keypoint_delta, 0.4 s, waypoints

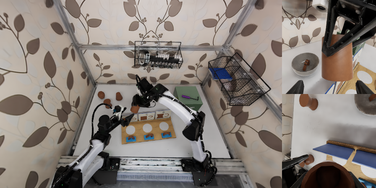R -36 658 443, -51 84 18, 86 49 18, 56. L -89 683 402, 70 10 71, 72 -10 -69, 74. Camera 898, -1 77 63, 100 1 0

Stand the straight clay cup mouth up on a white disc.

R531445462514504532506489531 L496504495505504491502506501
